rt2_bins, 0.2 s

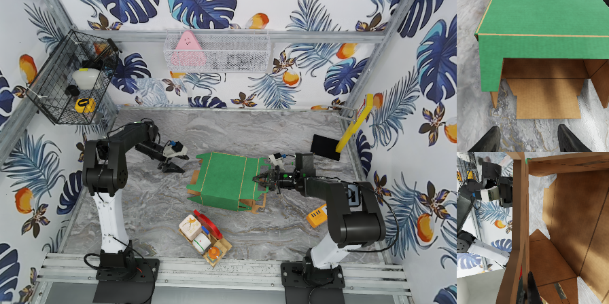R 297 -122 117, 14 96 -25, -5 -25 -97, 3. L 379 159 75, -13 -81 -58, -99 14 2, 59. Camera -116 -43 903, 56 3 -83, 3 -100 -1

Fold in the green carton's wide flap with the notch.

0 128 128 128 128 128 128 255 113 122 148 128 128 125 89
